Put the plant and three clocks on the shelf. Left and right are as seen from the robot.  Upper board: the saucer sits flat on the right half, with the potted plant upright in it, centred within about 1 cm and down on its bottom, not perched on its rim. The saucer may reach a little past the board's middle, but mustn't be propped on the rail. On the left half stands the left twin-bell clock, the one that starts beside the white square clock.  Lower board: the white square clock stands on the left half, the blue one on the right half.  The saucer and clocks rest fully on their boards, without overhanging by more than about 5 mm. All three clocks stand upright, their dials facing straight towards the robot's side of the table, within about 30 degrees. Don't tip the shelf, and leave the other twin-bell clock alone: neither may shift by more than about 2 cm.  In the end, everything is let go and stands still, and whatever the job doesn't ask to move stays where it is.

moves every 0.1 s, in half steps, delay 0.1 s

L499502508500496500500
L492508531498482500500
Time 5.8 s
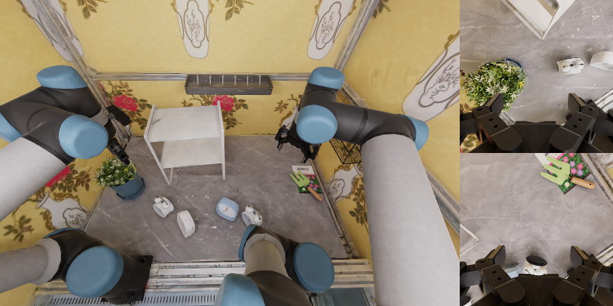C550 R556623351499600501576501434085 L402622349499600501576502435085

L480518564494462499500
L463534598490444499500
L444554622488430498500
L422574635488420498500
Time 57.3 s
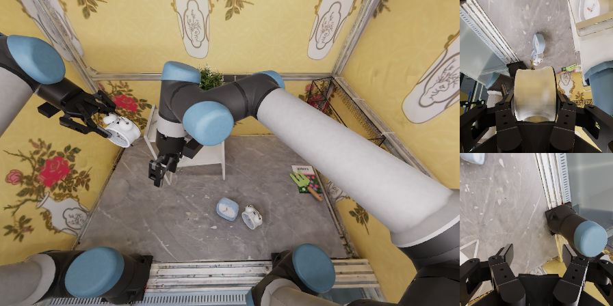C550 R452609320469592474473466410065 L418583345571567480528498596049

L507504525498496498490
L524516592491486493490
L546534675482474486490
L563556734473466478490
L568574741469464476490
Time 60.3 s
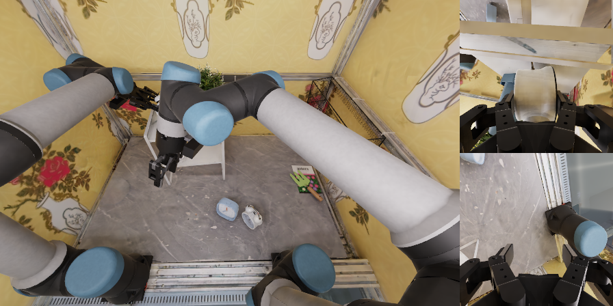C550 R452609320469592474473466410065 L433601398586549488503518598049

L498510500
L498508500
L498510500
L500500500
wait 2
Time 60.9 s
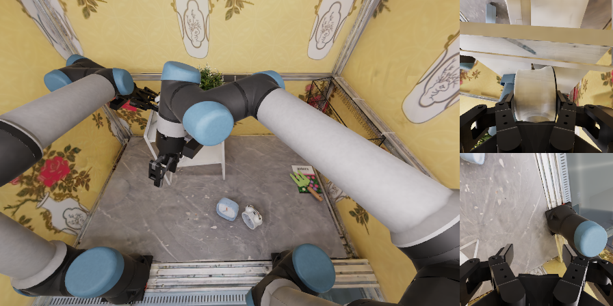C550 R452609320469592474473466410065 L433602398586549488503518598049

L498504500
L498504500
L500504500
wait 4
L500500500502500500522
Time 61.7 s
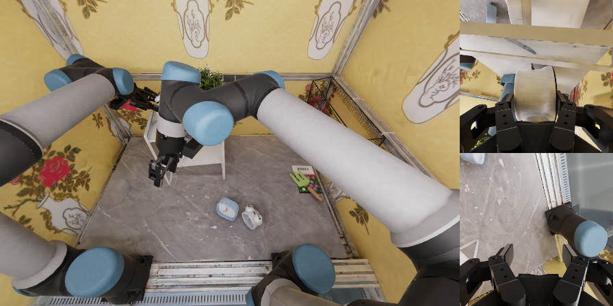C550 R452609320469592474473466410065 L433602398586549488503518598049

L500500500502500500522
L500500500500500500522
L500498500500500500516
L473476505500500500505
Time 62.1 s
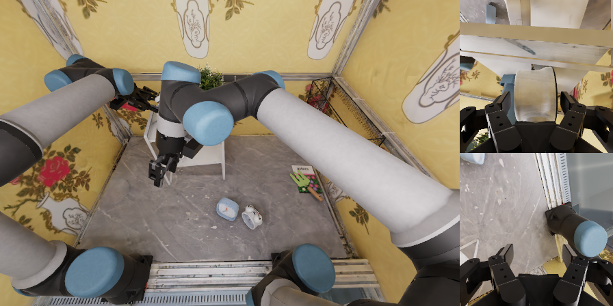C550 R452609320469592474473466410065 L433602398586549488503518598070

L446452509
L426430509
L431426505
L451420486
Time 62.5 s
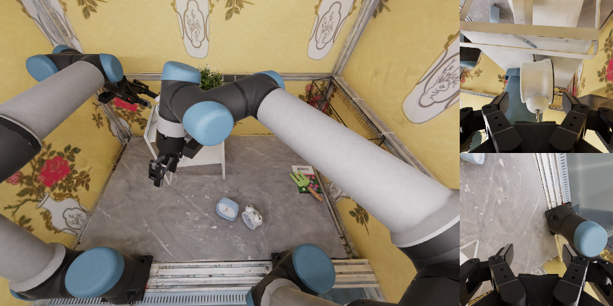C550 R452609320469592474473466410065 L423592399586549488503518598070

L470416468
L491416448
L497414443
L503444460
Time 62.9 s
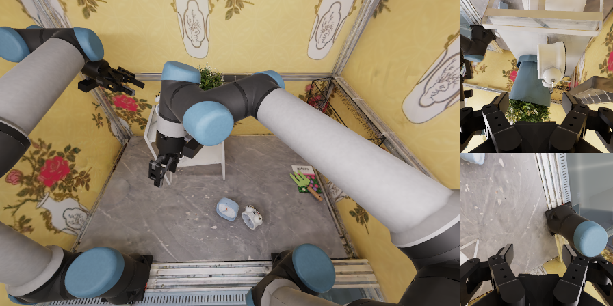C550 R452609320469592474473466410065 L420580394586549488503518598070

L500470482
L500494498
L500494498
L500496498
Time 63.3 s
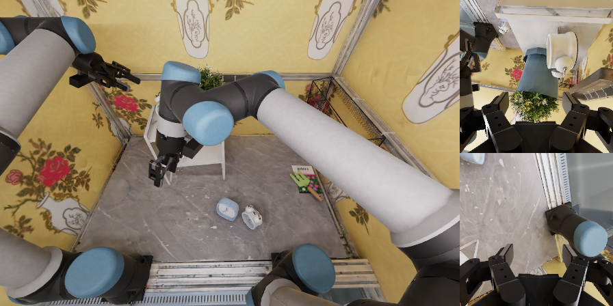C550 R452609320469592474473466410065 L420575390586549488503518598070

L500496498
L500496498
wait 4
R511502506
R544512518502502498500
R593528532
R638544540504500497500
R667556536
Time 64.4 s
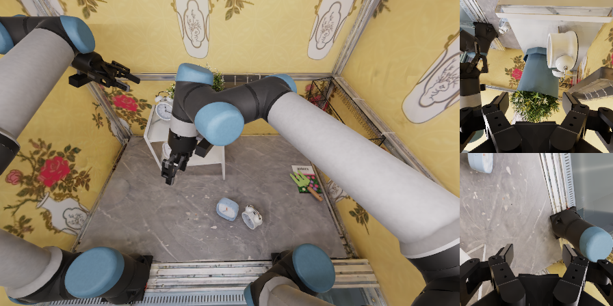C550 R462612324470592475472467410065 L420574390586549488503518598070

R681566519
R679572501
R664574481498500500500
R641574470
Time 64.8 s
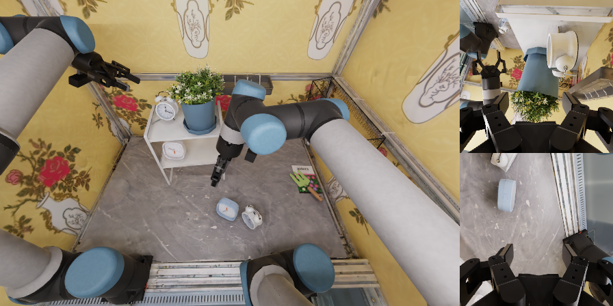C550 R497626326470592476473468409065 L420574390586549488503518598070

R612566462498498502500
R581554466498498504500
R547534476
R522516489
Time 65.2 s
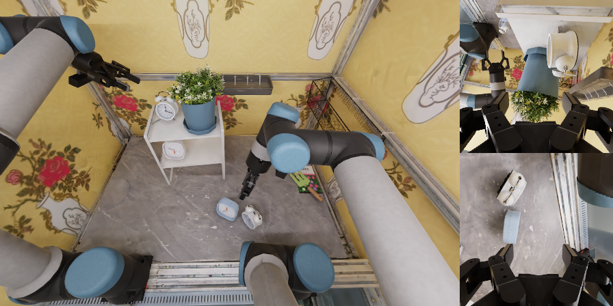C550 R513636321469592474474466410065 L420574390586549488503518598070

R505504495
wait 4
L509504493498502502500
L538516473495510505500
L576536441490518513500
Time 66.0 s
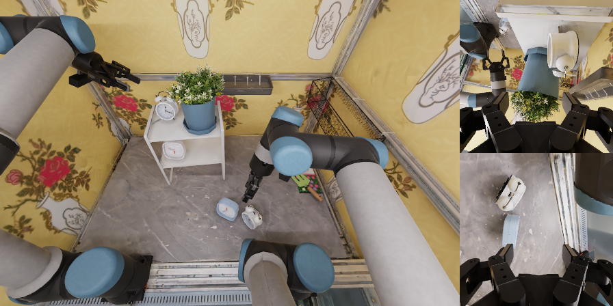C550 R514636320469592474474466410065 L421575389586550487504518598070

L613556406487528523500
L629574373484534530500
L633590346485540538500
L621604326486544543500
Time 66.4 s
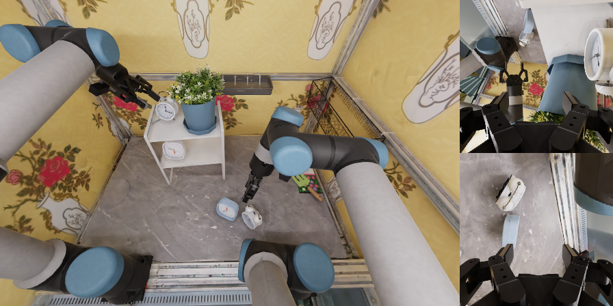C550 R514636320469592474474466410065 L443586368572561466519529594070

L603614314492544547500
L577620310498544546500
L550622319506540547500
L523620336510538544500
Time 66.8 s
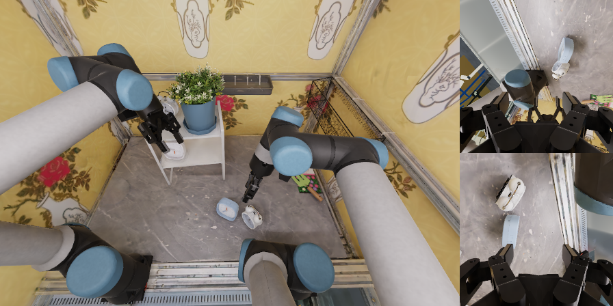C550 R514636320469592474474466410065 L458604339544575450532539586070

L504614359515534538500
L491604384516530532500
L485588409515524526500
L484568437514516520500
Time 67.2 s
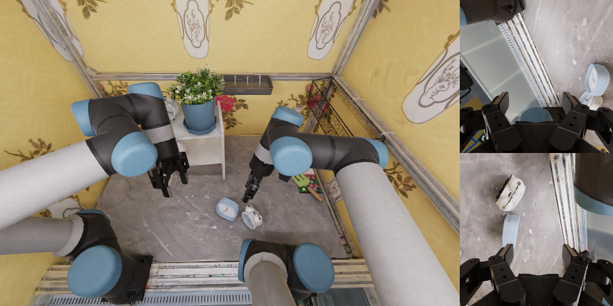C550 R514636320469592474474466410065 L459623314515586451540540582070

L488544464509510511500
L496522485505504505500
L499510496
L500506500
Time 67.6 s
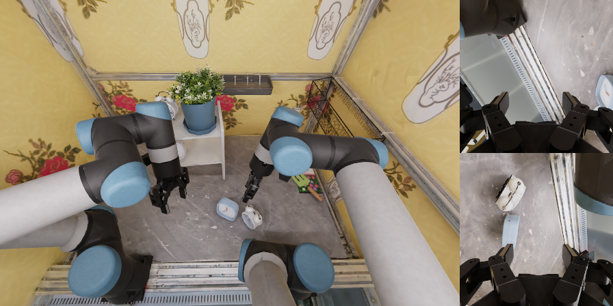C550 R514636320469592474474466410065 L457630308506589455543538582070

L498506500
L500504500
L500504500
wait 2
L511508509
L542528534504502501500
L582556565508502499500
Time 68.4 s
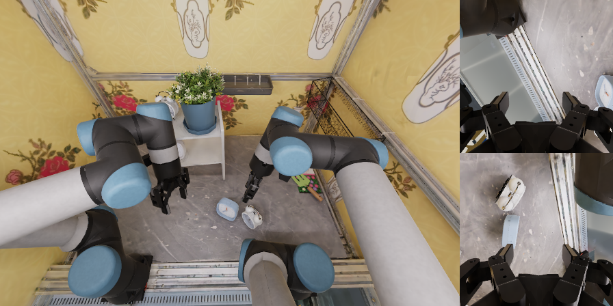C550 R514636320469592474474466410065 L458632309506589455543538582070

L617586590512502498500
L634612602514502498500
L636628602514502500500
L621632592514502500500
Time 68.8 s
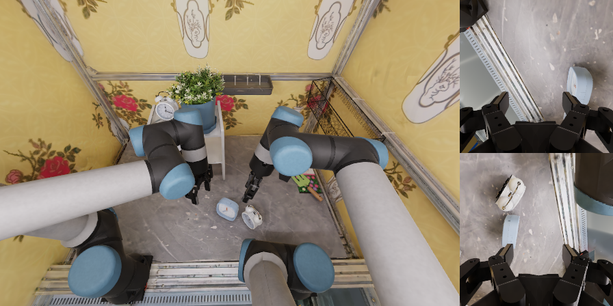C550 R514636320469592474474466410065 L478648324507592462544531584070

L596614571510500499500
L561580544508500499500
L530536520
L509508505
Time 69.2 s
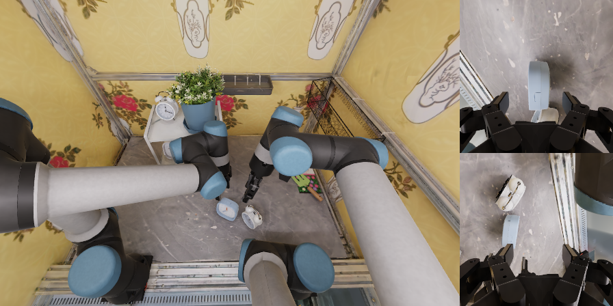C550 R514636320469592474474466410065 L494667336507595468545526586070

hold
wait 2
L502512496500500500494
L503522492500500500494
L503532490500500500494
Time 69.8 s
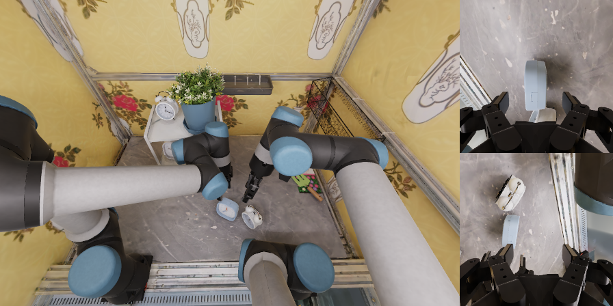C550 R514636320469592474474466410065 L494667336507595469545525586068

L502532488
L502534488
L501526490
L501526490
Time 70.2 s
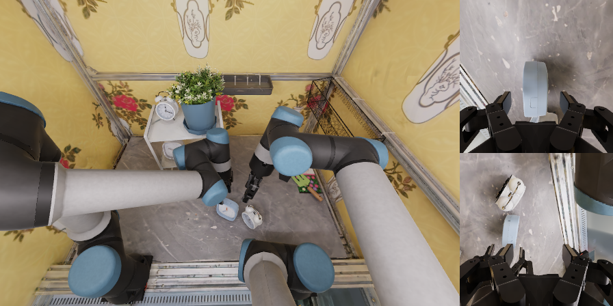C550 R514636320469592474474466410065 L495673334507595469545525586064

L501528490
L502534488
L502534488
L502534486
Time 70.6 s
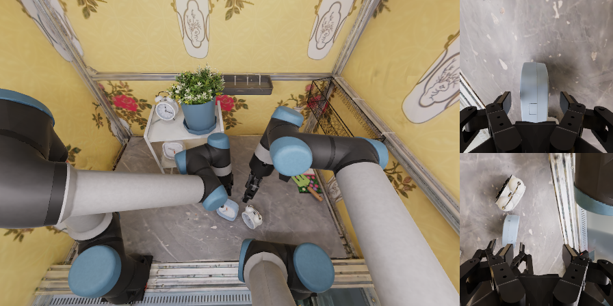C550 R514636320469592474474466410065 L495678332507595469545525586064

L500526488
L499514494498500500460
L498504498498500500460
L500502498498500500460
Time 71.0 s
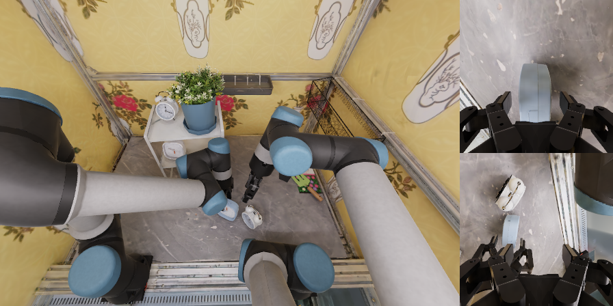C550 R514636320469592474474466410065 L495681331507595469545525586056

L500502498500500500460
L500502498500500500463
L498502500500500500463
L498502500500500500463
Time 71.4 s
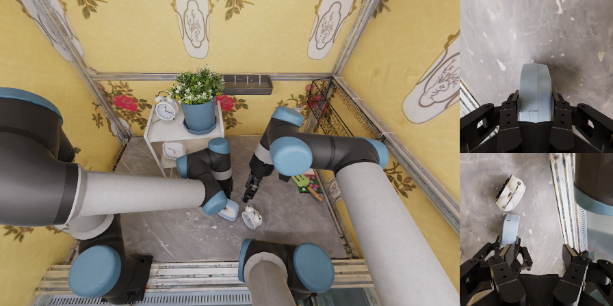C550 R514636320469592474474466410065 L496681331507595468545525586037

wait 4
L498470500500498500490
L496440499498496500490
L480422497499486494490
L466428498497478490490
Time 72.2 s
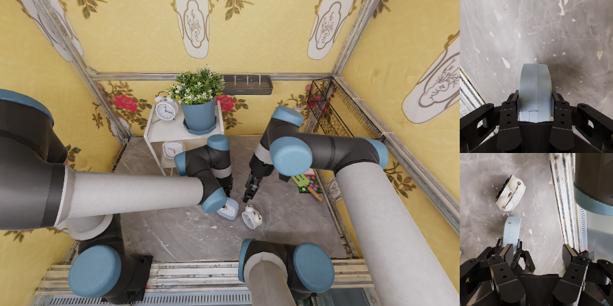C550 R514636320469592474474466410065 L495675331508594468543526586037

L470454498499482492490
L488478500499492496490
hold
hold
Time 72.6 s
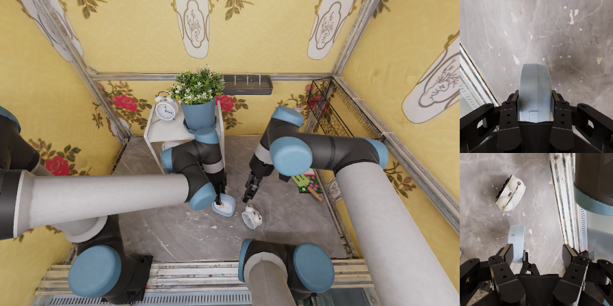C550 R514636320469592474474466410065 L491669331514594468537525590037

hold
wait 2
L482472516499484494490
L439416549496450481490
L396366571492420467490
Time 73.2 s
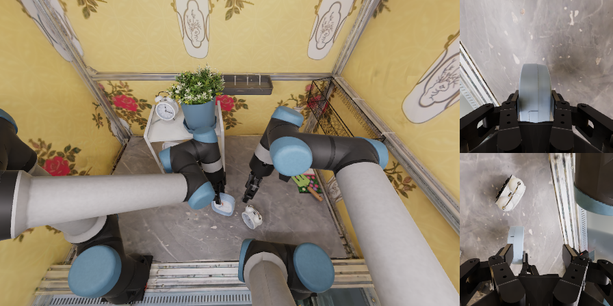C550 R514636320469592474474466410065 L489666332518593469532525591037

L397374561492426469490
L442430529496460481490
L485480508501490496490
hold
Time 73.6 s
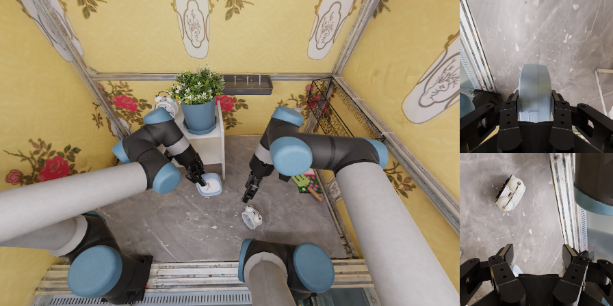C550 R514636320469592474474466410065 L475648341542588476501526597037

hold
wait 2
R478504531505494511500
R427516595516480534500
R378528650525468556500
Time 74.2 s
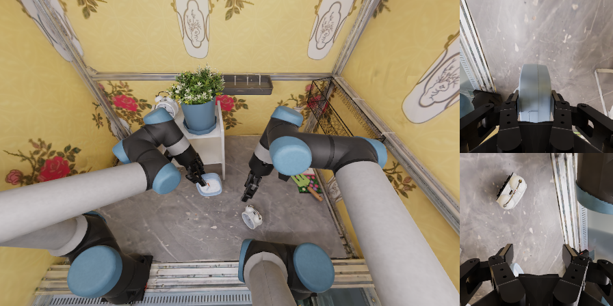C550 R512637323466591475477466409065 L475648341542588477501525597037

R384526636525470554500
R434514574514484530500
R481502524505496509500
R499498504
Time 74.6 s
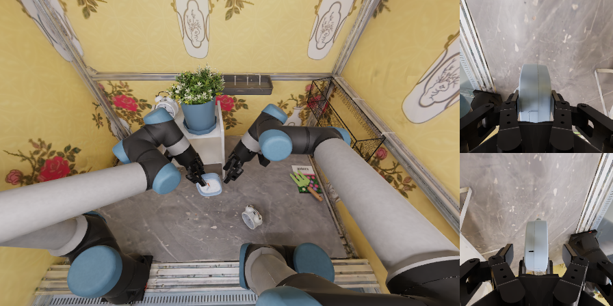C550 R495641342447582479499474403065 L475648341542588477501525597037

R499498504
R499498504
R499498504
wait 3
R490516499
R469554490
R448588479
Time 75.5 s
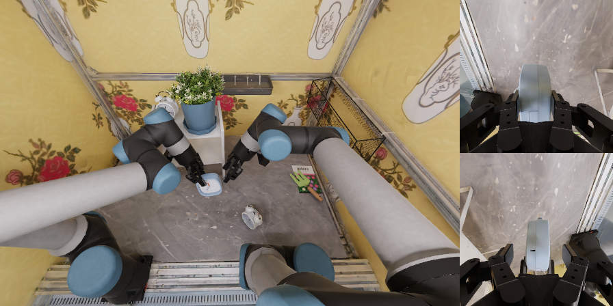C550 R493644343447582480499475403065 L475648341542588477501525597037

R451584475
R472546482
R493514491
R501502496
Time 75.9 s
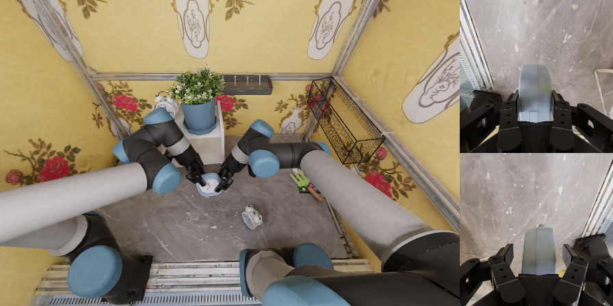C550 R487654340447582480499475403065 L475648341542588477501525597037

R501502496
R501502496
R501502496
hold
R500502498500500500460
R500500500500500500460
R500500500500500500460
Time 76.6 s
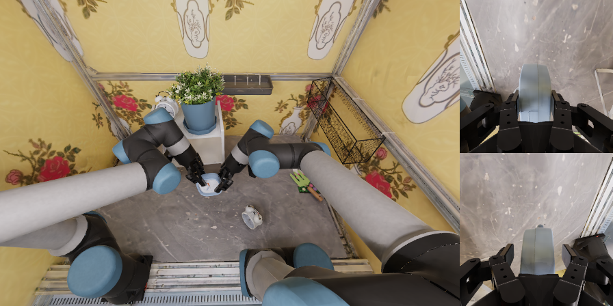C550 R487654339447582479499475403047 L475648341542588477501525597037

R500500500500500500460
R500500500500500500463
R500500500500500500463
R500500500500500500463
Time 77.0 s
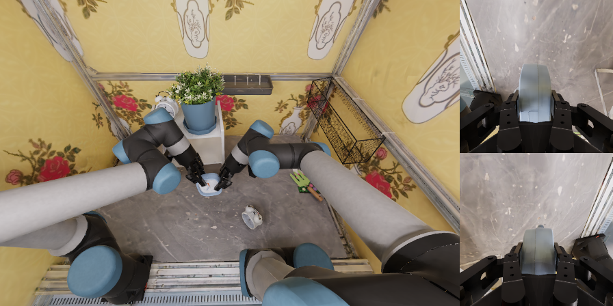C550 R487654339447582479499475403037 L475648341542588477501525597037

hold
L500500500500500500522
L500500500500500500522
L500500500500500500522
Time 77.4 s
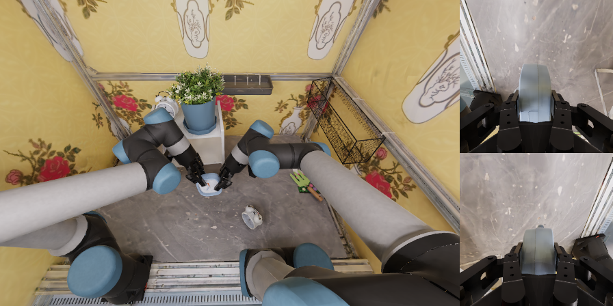C550 R487654339447582479499475403037 L475648341542588477501525597040

L500498500500500500516
L483462510
L463426519
L450398526
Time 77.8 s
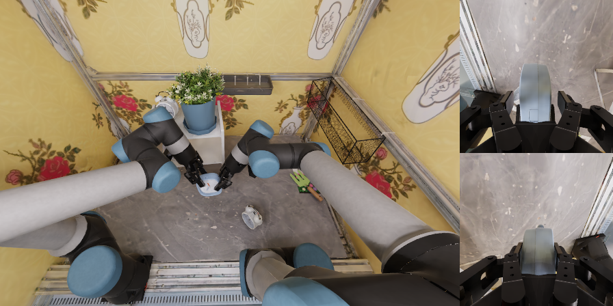C550 R487654339447582479499475403037 L473645342542588476501525597058

L450398526
L450396526
L450396526
L466432516
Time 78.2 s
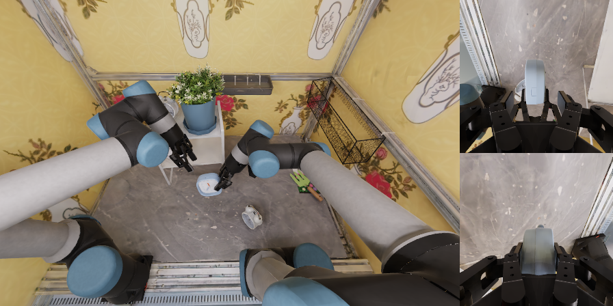C550 R487654339447582479499475403037 L465627347541588476501525597058

L483468506
L496498498
hold
hold
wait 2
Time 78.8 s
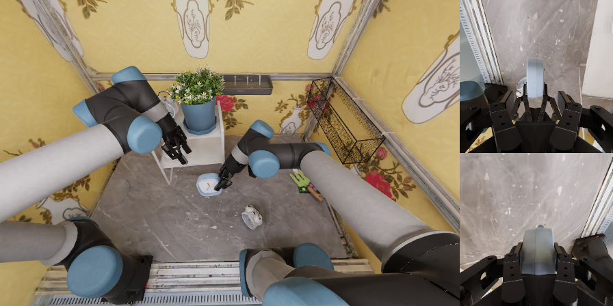C550 R487654339447582479499475403037 L462621349542588477501525597058

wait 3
R518492518
R566470563502502500490
R635442614506506499490
R694418640508508499490
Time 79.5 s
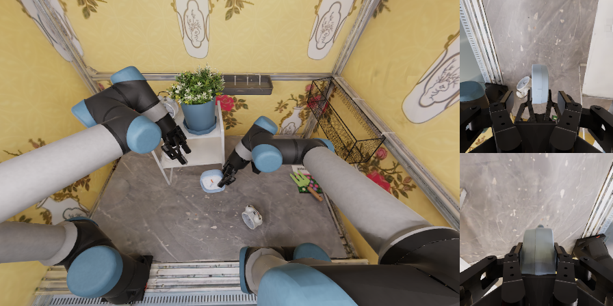C550 R497649348447582481498476403037 L462621348542588477501525597058

R722410625508508501490
R710416592506506503490
R651440552504506502490
R572472521
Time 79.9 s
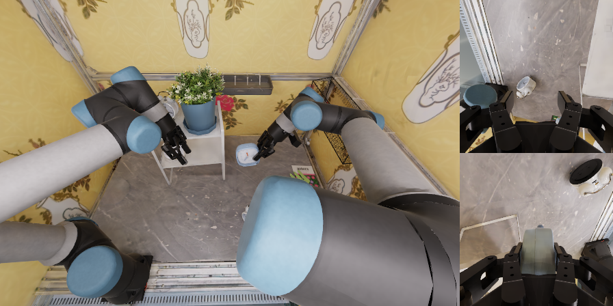C550 R533635366445582486494479402037 L462621348542588477501525597058

R521492507
hold
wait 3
R479506523502500502490
R414524572503500510490
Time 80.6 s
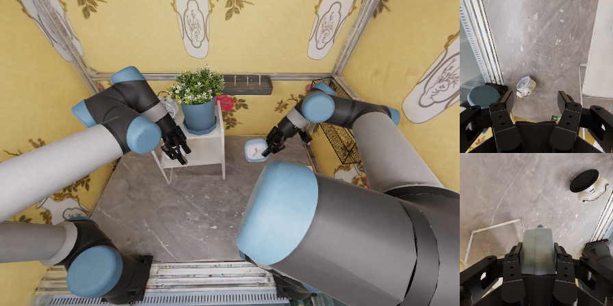C550 R535634367445582487493480402037 L462621348542588477501525597058

R323544620501498522490
R247560631498496530490
R316542581497496522490
R325540546495494520490
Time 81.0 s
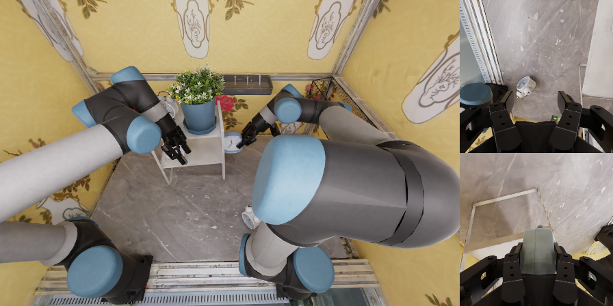C550 R505642386435575486497479402036 L462621348542588477501525597058

R376526522496496514490
R393522516496496512490
R469504504
hold
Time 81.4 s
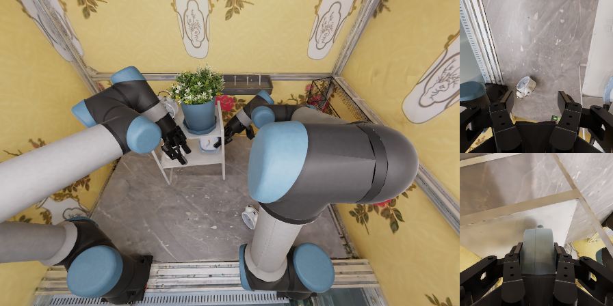C550 R484646390429569483501477403036 L462621348542588477501525597058

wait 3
R496500501
R496502501
R494504499
R496504499
R494504499
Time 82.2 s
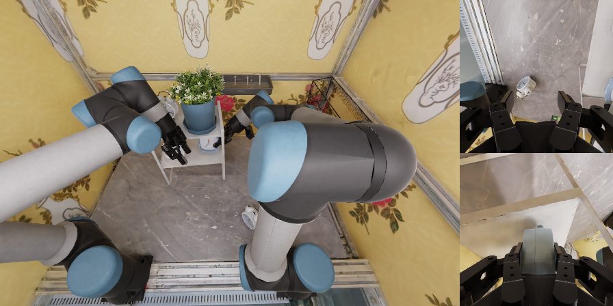C550 R484647390429569483501477403036 L462621348542588477501525597058

R496506499
R496504498
R496506498
R494506497
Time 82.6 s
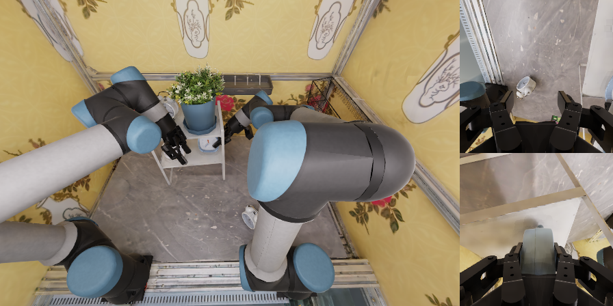C550 R483647391429569483501477403036 L462621348542588477501525597058

R494506497
R494506497
R497506496
R495508495
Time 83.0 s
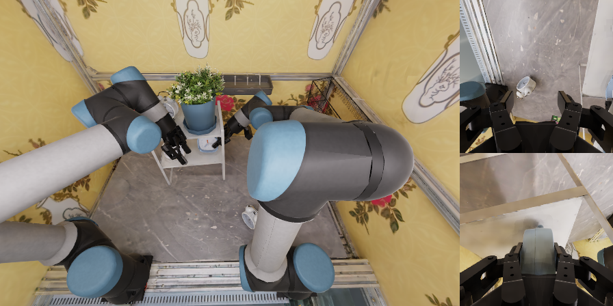C550 R482648391429569483501477403036 L462621348542588477501525597058

R497508496
R496506498
R499506496
R499508496
